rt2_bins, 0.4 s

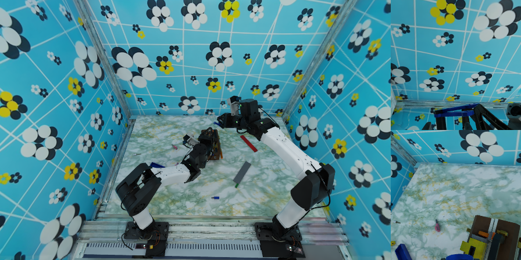R 442 -49 304, 64 59 -50, 39 -80 -45, 21. L 395 6 264, 96 -29 5, -2 9 100, 27. Camera -118 69 883, 64 1 -77, 1 -100 -1

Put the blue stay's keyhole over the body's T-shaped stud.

0 132 155 133 134 119 126 210 131 126 128 128 128 128 178
